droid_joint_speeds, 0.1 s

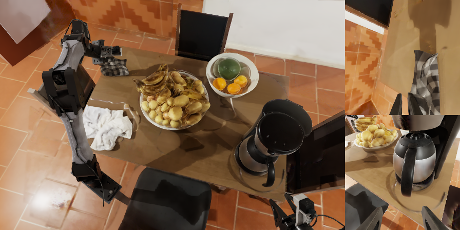R joints -29 82 44 -32 -66 -66, 305 -296 142, 56 74 -37, 78 -62 -6, 56. L joints 41 129 116 -47 31 96, 467 604 128, 64 -13 -76, -70 -49 -52, 10. Camera 21 -54 934, 38 26 -89, 57 -82 0

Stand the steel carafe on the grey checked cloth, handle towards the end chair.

[0.00, 0.00, 0.00, 0.00, 0.00, 0.00, 0.39, 0.00, -0.09, -0.10, 0.02, -0.01, 0.02, 1.00]
